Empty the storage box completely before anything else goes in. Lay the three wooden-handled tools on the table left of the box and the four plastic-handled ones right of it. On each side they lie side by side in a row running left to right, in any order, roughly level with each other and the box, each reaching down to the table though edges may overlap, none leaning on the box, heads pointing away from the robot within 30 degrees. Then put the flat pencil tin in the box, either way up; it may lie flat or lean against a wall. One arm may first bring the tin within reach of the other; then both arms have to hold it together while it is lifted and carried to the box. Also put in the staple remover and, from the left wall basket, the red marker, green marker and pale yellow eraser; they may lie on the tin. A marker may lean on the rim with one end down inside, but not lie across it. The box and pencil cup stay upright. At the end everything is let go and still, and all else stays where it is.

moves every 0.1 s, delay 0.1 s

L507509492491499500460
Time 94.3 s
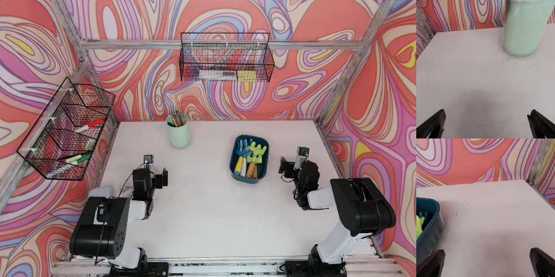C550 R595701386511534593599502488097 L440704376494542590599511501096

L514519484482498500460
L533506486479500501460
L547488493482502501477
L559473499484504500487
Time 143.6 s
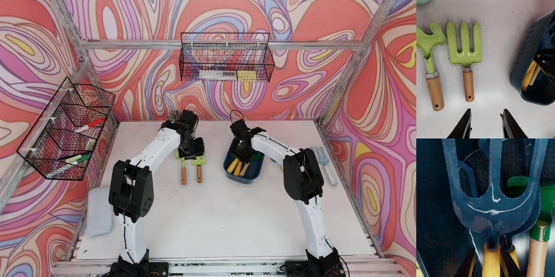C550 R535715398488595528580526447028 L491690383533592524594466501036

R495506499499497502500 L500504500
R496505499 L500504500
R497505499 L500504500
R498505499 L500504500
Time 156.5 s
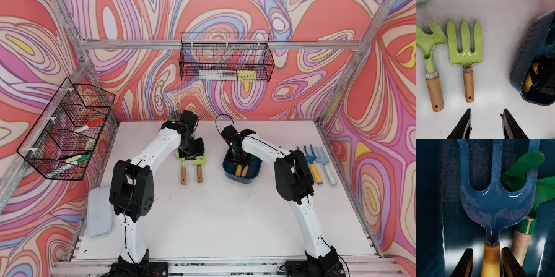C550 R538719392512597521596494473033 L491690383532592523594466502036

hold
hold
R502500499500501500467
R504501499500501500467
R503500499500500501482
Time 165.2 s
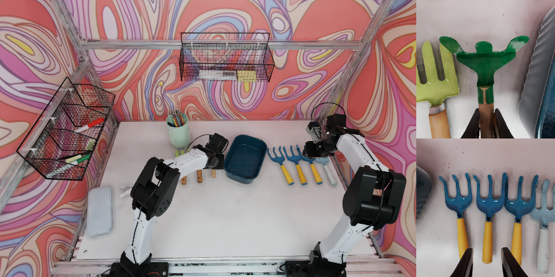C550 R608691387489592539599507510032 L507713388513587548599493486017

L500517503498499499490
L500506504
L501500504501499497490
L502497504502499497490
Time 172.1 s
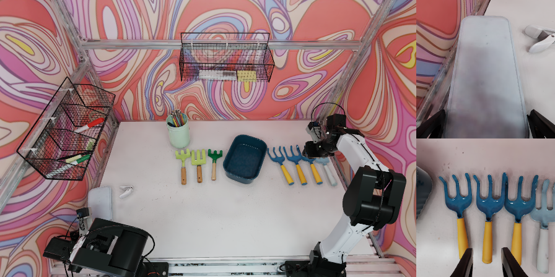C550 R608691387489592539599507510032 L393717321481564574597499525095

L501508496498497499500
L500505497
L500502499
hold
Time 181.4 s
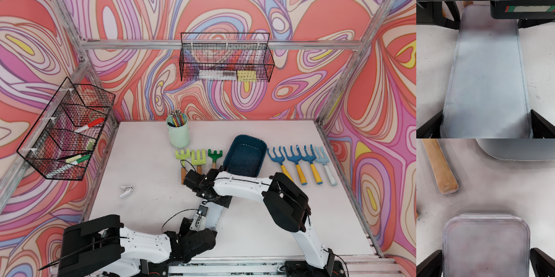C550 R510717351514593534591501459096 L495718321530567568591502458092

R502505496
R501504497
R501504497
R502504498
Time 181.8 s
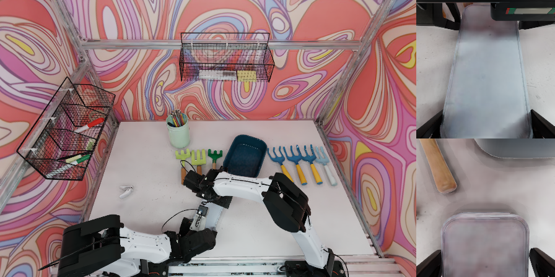C550 R510717350515593534591501458096 L495718321530567568591502458092

R502504499
R502504500
R502504500
R502504500
R501503500
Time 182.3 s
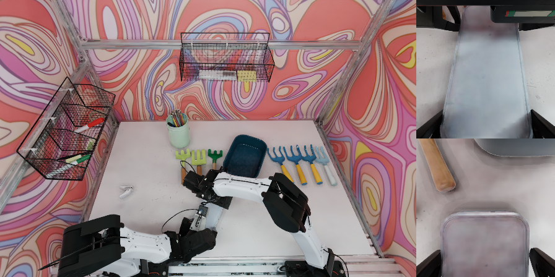C550 R510718350515593534591501457096 L495718321530567568591502458092

R501502500
hold
hold
hold
R501499500500499500460
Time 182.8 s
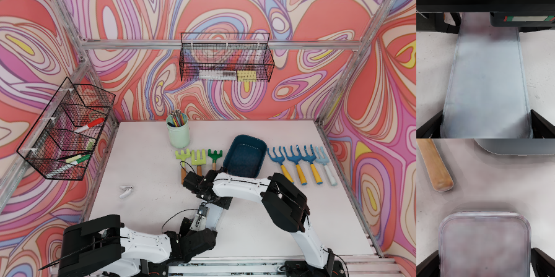C550 R510718350516593533591500457096 L495718321530567568591502458092

R501498500499499501460 L500499499
R502498500499500500460
R502498500499500500460
R500487498499500501460 L498489498
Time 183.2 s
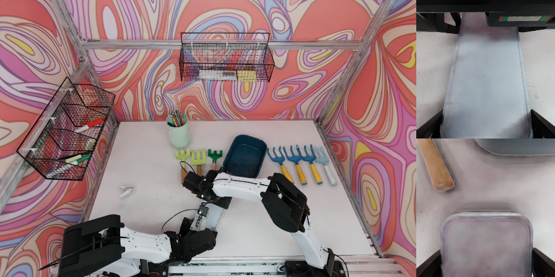C550 R510718350516593534590500457092 L495718321530567568591502458092

R499477497 L497478497
R499460497 L497462497
R502446499 L500449499
R506434502 L503438502
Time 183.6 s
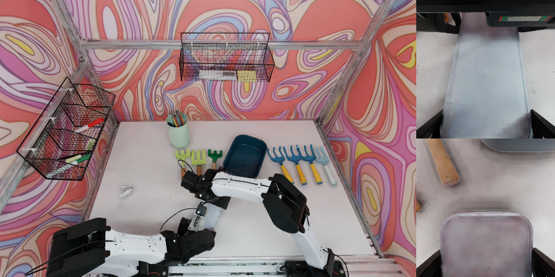C550 R508716349515594532591500458092 L493715319530568567591502458092

R507429503 L505433504
R516436516 L513441517
R524446529 L521450530503501501490
R532464542 L532468543503503502490
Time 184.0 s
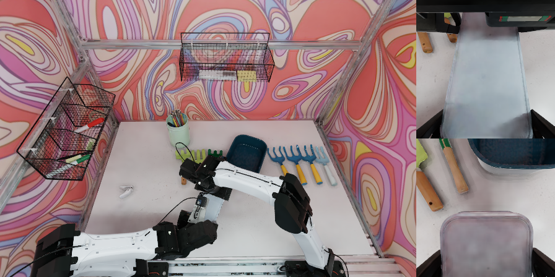C550 R509699350516593531592497460092 L495698320530568567592499460092

R537477549 L538480550503503501490
R540484552502502502490 L541489554503504501490
R540486554503502503490 L541491556504504501490
R539486555503502503490 L540492556504504502490
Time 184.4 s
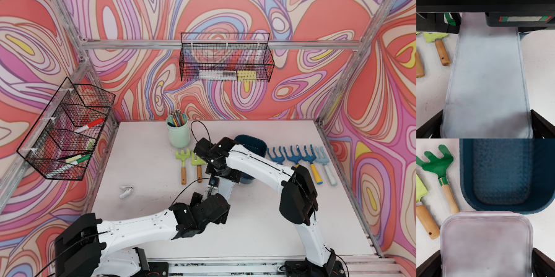C550 R519694364517594530592496461092 L505693334529569566592498461092

R537486555503501503490 L538493556504503502490
R534487556503501504490 L537494556504502502490
R532490556502500504490 L535497556503502503490
R532493555502500504490 L535498555502502503490
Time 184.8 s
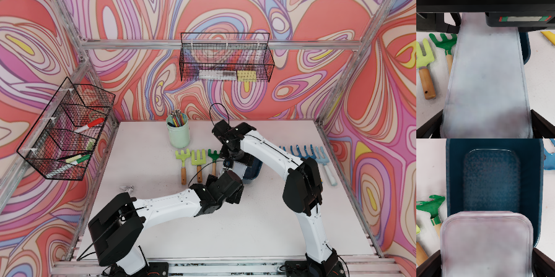C550 R534693383518593531591496459092 L520692353531568567591498460092

R532493554502500504490 L535499555502502503490
R530498548501500504490 L532504548502502503490
R526502543501500504490 L529509543502502502490
R518507531501500504490 L520514532502502502490
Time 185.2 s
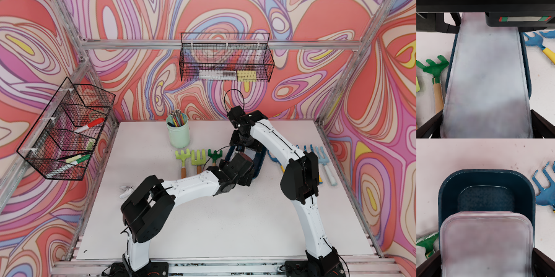C550 R546694400517593532591497460092 L532693370530568567592499460092

R513509523501500504490 L515515523501502502490
R507502513501500504490 L509509514502502502490
R503495509502500504490 L505503510503502502490
R501490507503500504490 L503499507503502502490
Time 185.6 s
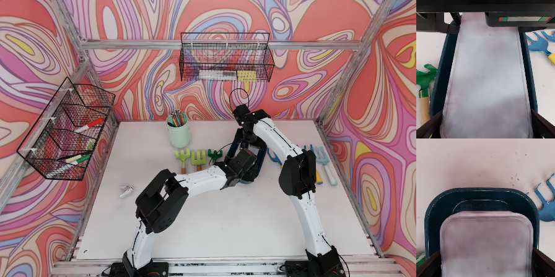C550 R550699406517594530591496459092 L536698376530569566591498460092

R500489506503500504490 L503498507503502502490
R500489506503500504490 L503498506503502502490
R500489506502500504490 L503498506503502502490
R500490505502500504490 L502498506503502502490
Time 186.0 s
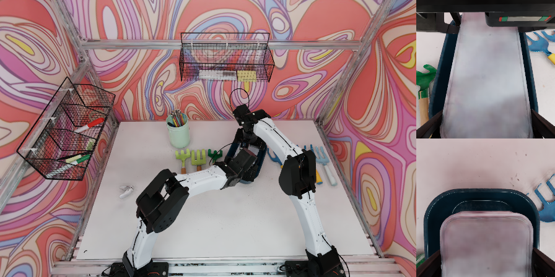C550 R550699406517594531591497459092 L536698376530568566591499459092

R499490504502500503490 L502498504502501502490
R498495501
R498496500
R496496499 L499502499
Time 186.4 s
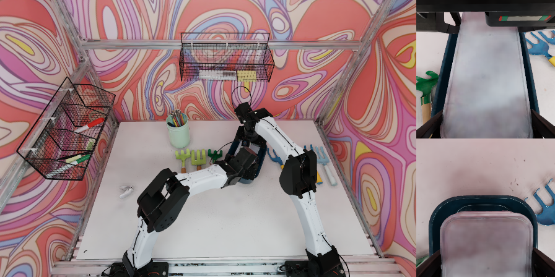C550 R551698408516593532591499458092 L537697378530567568591501458092

R497497498 L499503499
R497498498 L499504498
R499499497 L499504498
R499499498 L499504498
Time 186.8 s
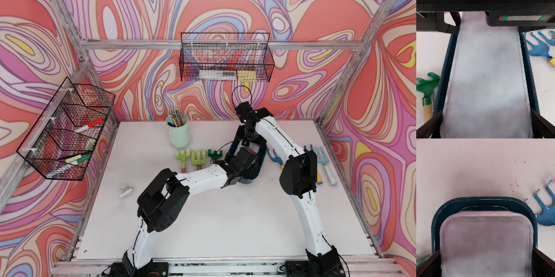C550 R551697408515593533591500458092 L537697378530567568591502458092

R500500498 L499504498
R500500498 L499504498
R500500498 L499504498
L499504498
L499504498
L499504498
L499504498
L499504498
L499504498
L499503498
R498506500 L498510498
R497514500500499501490 L497517498
R497518501498499502490 L497519499497500502490
R497516504498499503490 L498516501496500502490
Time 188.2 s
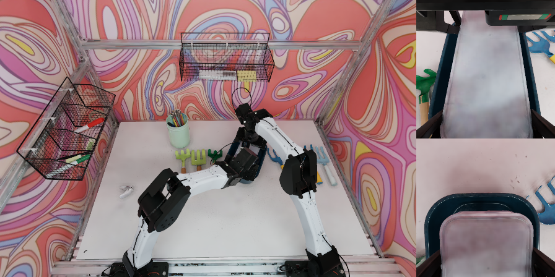C550 R551701407515594530591499458092 L537700377530568567591501458092

R498511506497499503490 L499510504495500502490
R497516506495499504490 L499513504493500504490
R496519504494499504490 L498515503492500504490
R496519502494500504490 L497514501492500504490
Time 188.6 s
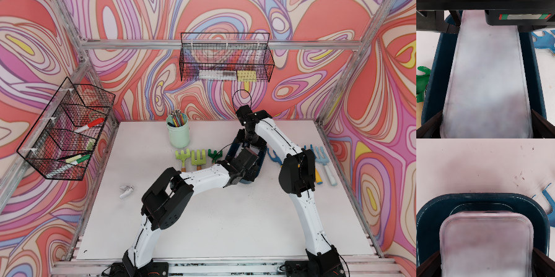C550 R552705408513596526591499458092 L537702378528571564591501458092

R496513501495500503490 L496511499493500503490
R496508501497500502490 L496508500495500502490
R498504501 L497506500497500501490
R499503501 L498505500
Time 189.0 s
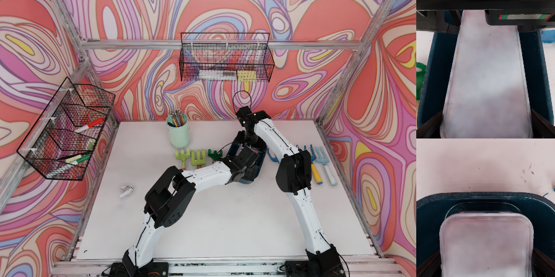C550 R551709408510597521591499459092 L537704378526575560591501459092

R499502502 L498505500
R499502502 L498505500
R499502502 L498505500
R499501502 L498505500
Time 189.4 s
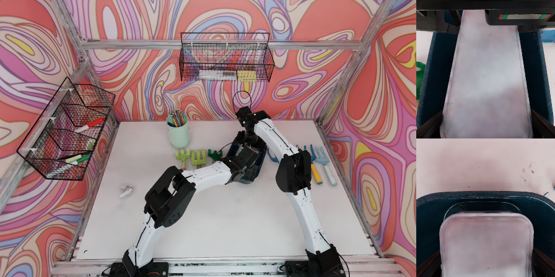C550 R551709408510597521591499459092 L537705378526576560591501459092

R498501502 L498504500
R499499502 L498503501
R499499502 L498502501
R499498502 L499502501
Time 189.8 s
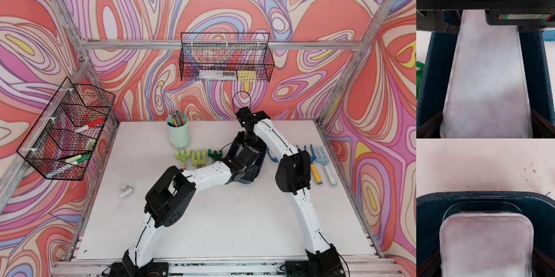C550 R551710408510597520591499459092 L537705378526576560591501459092

R499498502 L498501501
R499498502 L498501501499500501514
R499499501 L498501500499500501505
L494493495
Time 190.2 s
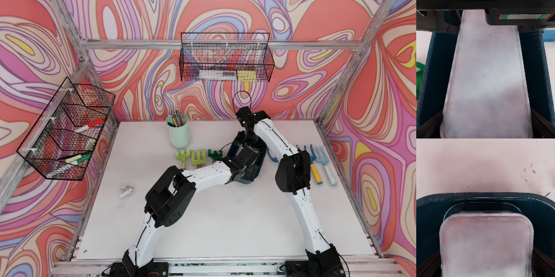C550 R551709408510597520591499459092 L537705378526576560591501459092

R501500503 L493477490502500498500
R502500504 L484451483506494495500
R503500504502500498490 L474433474507489494500
R504500505503500497490 L453429474508475494500
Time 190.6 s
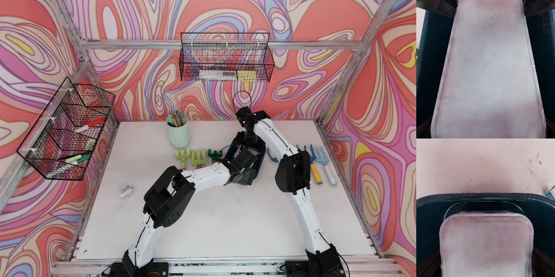C550 R549709406506598518591501458092 L533707374523580555591502459096

R506499505503499497490 L436429481511463494500
R503501508505500498490 L421447489512452495500
R500500511508500499490 L413465494511446497500
R498497510509501499490 L410477498510444498500
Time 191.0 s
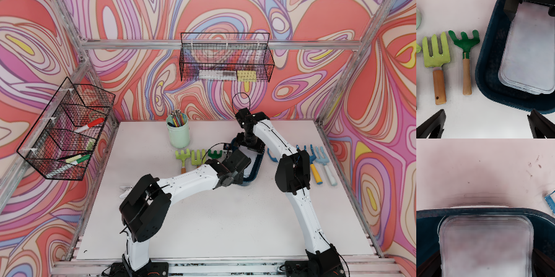C550 R550712407510598518591499459092 L514695366504579561599503489096

R498492510511501500490 L407479501511443498500
R496490509511501500490 L408477500514444497500
R495491507511500500490 L410476497516445497500
R494493507510500500490 L412479494517447497500
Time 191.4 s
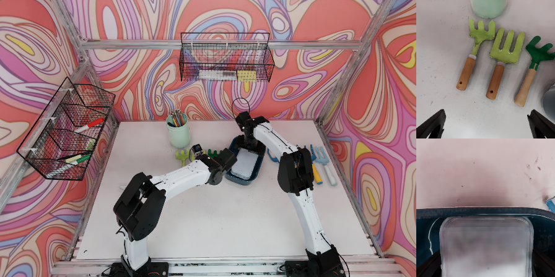C550 R552715407512597523591498459092 L488696367468577555590507543096

R493496505510500500490 L413481493517449497500
R494497504508500500490 L413484491518451497500
R495498501507500500490 L415486490518452498500
R495497501505501500490 L416488489518454499500
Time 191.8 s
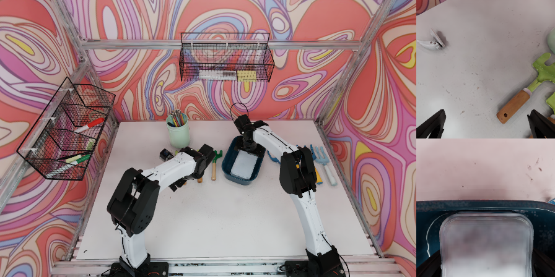C550 R552717407514595528591498459092 L460698366443574535555503584096

R495497500504501500490 L418489488518456499500
R495496500503501501490 L419491486517459501500
R496497500 L422492485516461502500
R496496500 L435490488514468503500
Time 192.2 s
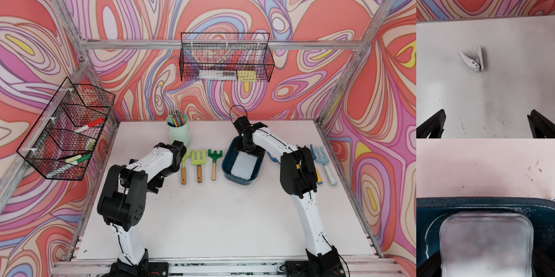C550 R552717407515594530591498460092 L432701362432573510509495599096

R496496500 L446490492512474503500
R496496500 L465490496509483504500
R496496500 L478491499507490504500
R496496500 L490489503506496504500
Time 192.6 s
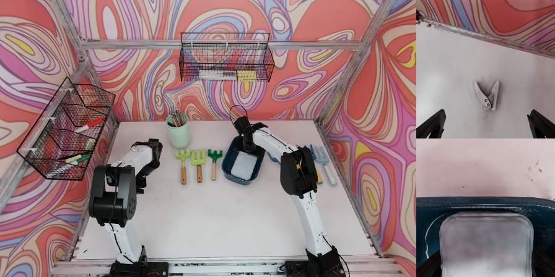C550 R552717407515594531592498460092 L415702358432573494480489597096

R496496500 L495486505506499504500
R496496500 L496486505506499504500
R497497500 L496486505506500504500
R498498499 L497486505506500504500
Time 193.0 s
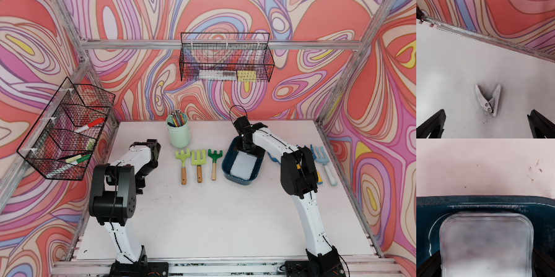C550 R551716407515594531591499459092 L414703357432573493477488597096

L497486505505500504500
L497487505505500503500
L499488505505500502500
L500491503504501501500
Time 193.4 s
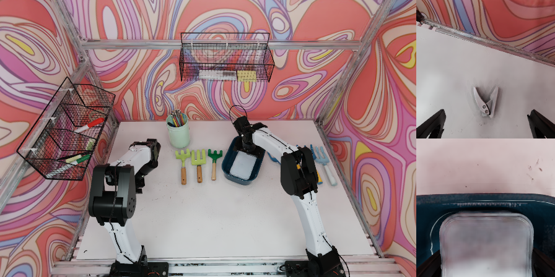C550 R551716407515594532591500459092 L413702358430571493477486596096

L500495502
hold
L501502501
L501503500
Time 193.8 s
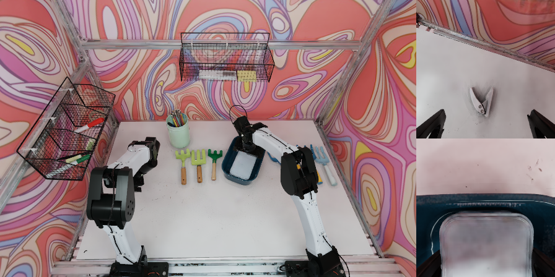C550 R551716407515594532591500459092 L413699359429571496477482596096

L501502500
L501502499
L501502499
L501502499
L500502499
L500502499
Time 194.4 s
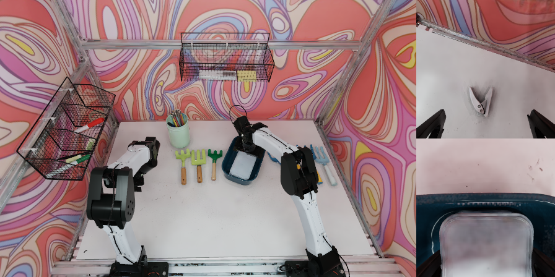C550 R551716407514594532591500459092 L413699359429571497477482596096

L500502499
L501502499
L501502499
L501502499
L500502499
L500502499
R500500500500500500514 L498512501497498500480
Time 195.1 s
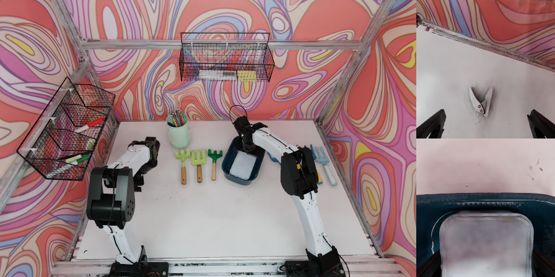C550 R551716407514594532591500459092 L413699359429571497478482596096

R500500500500500500505 L495522504495497500480
R503490494499500499505 L492534505492496500489
R506481487498500498500 L488540506491495500500
R502459492501498500500 L487534506493495499500
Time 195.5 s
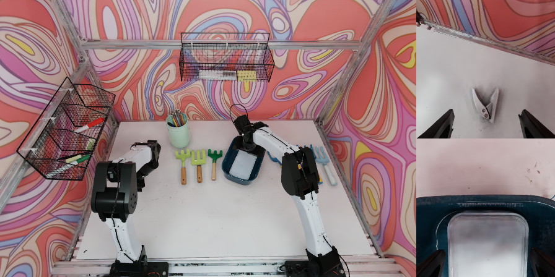C550 R550713407514593533591501459095 L412706358429570490477490597076

R496442498504496502500 L488527505494495499500
R509440488503493502500 L490521504495496499500
R525445473500490502500 L491520503495496499500
R548469447493489499500 L493517502496497499500
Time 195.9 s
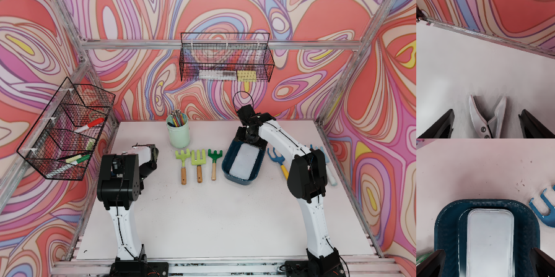C550 R550694405509591540592508463095 L408716359430568481472498596076

R562490437489489497500 L495514501497497499500
R569506435487489496500 L497507502
R565510438487487497500 L498504503
R560507440488485499500 L498502503
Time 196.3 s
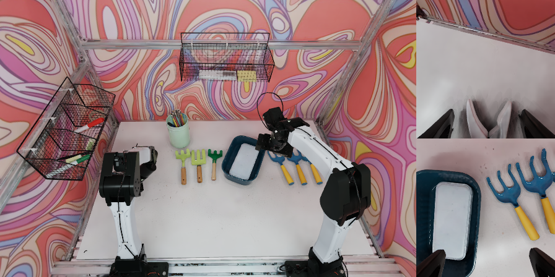C550 R567685386507594535595505469095 L407719358430568477471502596076

R558503440489484499500 L498502502
R557501441490486500500 L498502502
R556502441490488500500 L498502502
R549505449490491500500 L499503502
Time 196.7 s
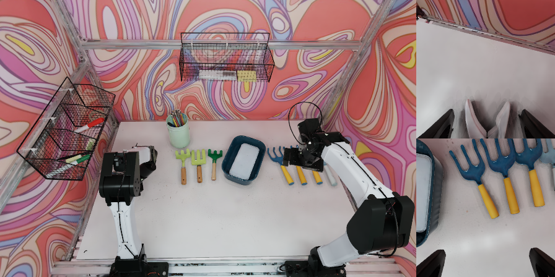C550 R588682366505596529597503477095 L407719358430568477470501596076

R541506457491493500500 L500503500
R525509472492494501500
R515511481492495502500
R505512490493495502500
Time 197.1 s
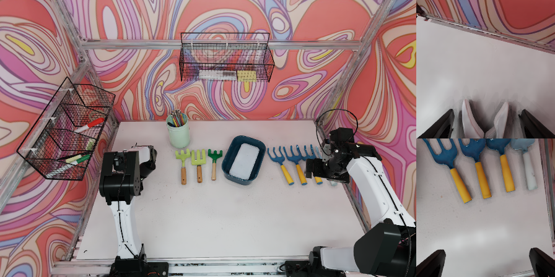C550 R605679352506596527598500479095 L406720359431568477470502595076

R501512494493496502500
R500511495494497502500
R500511496494499502500
R500510496494499502500
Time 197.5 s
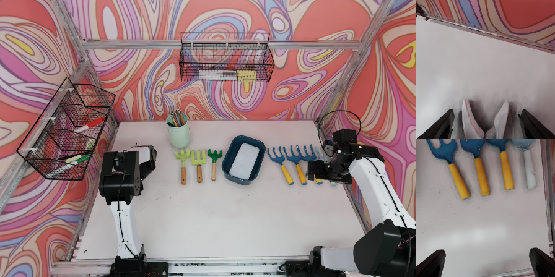C550 R605679351505596526598500482095 L407720359431568477470502595076

R501510497495499502500
R501510497495500502500
R500509499496500502500
R499508499496500501500
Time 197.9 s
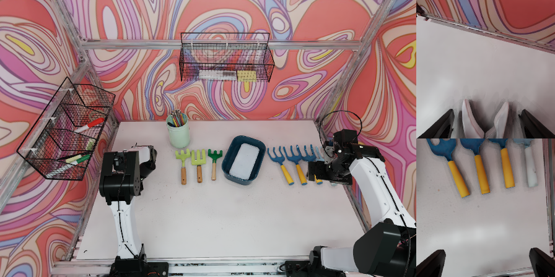C550 R606680350504597524598501482096 L407720359431568477470502595076

R499504500
hold
hold
hold
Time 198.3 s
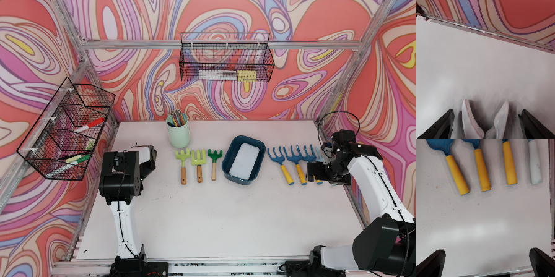C550 R605682350503598521598501482096 L407720359431568477470502595076

hold
L500499500499500500460
L500499500499500500460
L500499500500500500460
L500499501500500500460
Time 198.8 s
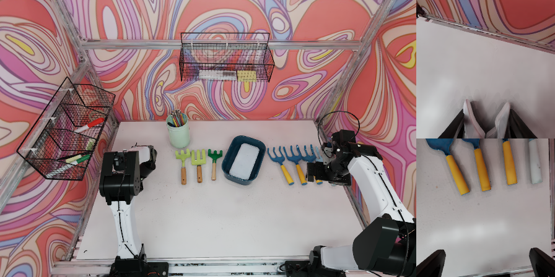C550 R605682350503598521598501482096 L407720359431568476469502595048

L501487496502500500460
L502475491503499500460
L510455490504501498490
L519438489505504497490
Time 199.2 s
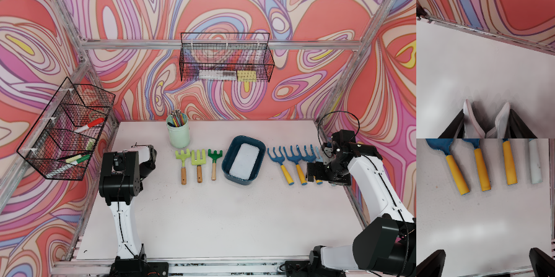C550 R605682350503598521598501482096 L407717358431568476469502595048

L535432502506512496490
L549434514506519496490
L566451528503529498490
L574466532499536499490
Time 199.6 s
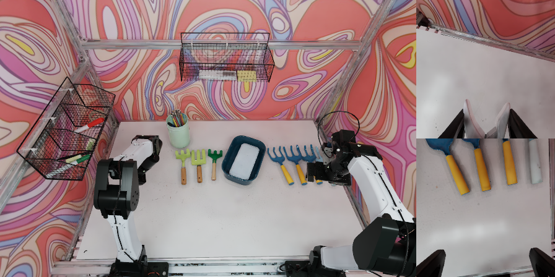C550 R605682350503598521598501482096 L417698361431572490481495598048

L579480533496542501490
L580487536496545503490
L581491540496546504490
L583494546498547505490
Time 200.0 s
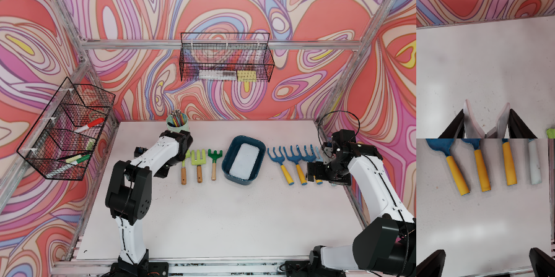C550 R605682350503598521598501482096 L441692369433573514518497598048

L585493548501547504490
L587491549503548504490
L590489548505548503490
L593488548507548502490
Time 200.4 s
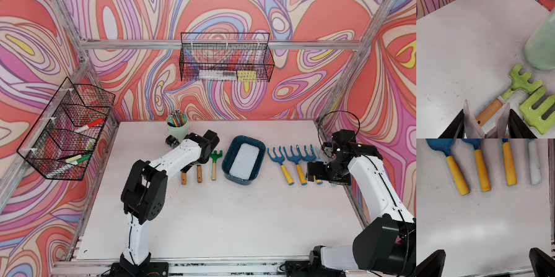C550 R605682350503598521598501482096 L471693381447573543566503575048

L596490545507548501490
L598490543508548499490
L600491540508548498490
L601490538508548497490
